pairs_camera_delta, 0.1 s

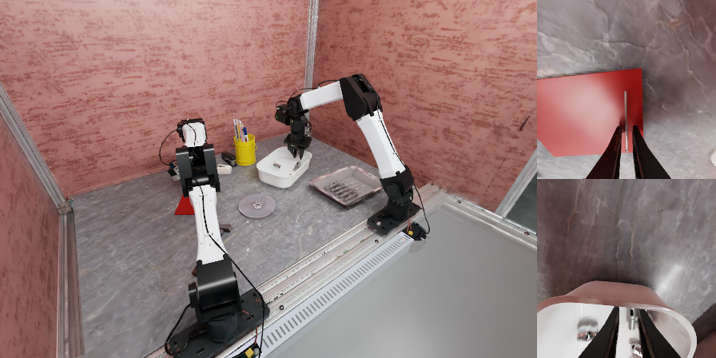R 129 -100 1083, 10 72 69, 90 24 -37, 26. L -246 39 933, -3 84 54, 7 -54 84, 17. Camera 561, 0 -84 -55

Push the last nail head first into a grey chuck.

R: position x=+0 y=+10 z=+5 rotation rx=-0.1 ry=-0.6 rz=+0.2 grip=+1 | L: grip=+1
